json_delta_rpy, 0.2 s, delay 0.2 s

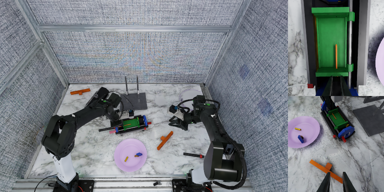R 288 -210 170, 19 73 -66, 97 -25 0, 22. L 333 82 73, 8 -31 -95, -97 -22 -1, 12. Camera -126 -51 887, 65 -1 -76, -1 -100 1

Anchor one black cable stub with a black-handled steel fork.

{"right": {"grip": 0.23}, "left": {"position": {"x": 0.7, "y": -1.3, "z": 1.3}, "rotation": {"roll": -0.1, "pitch": -0.5, "yaw": -0.5}, "grip": 0.28}}
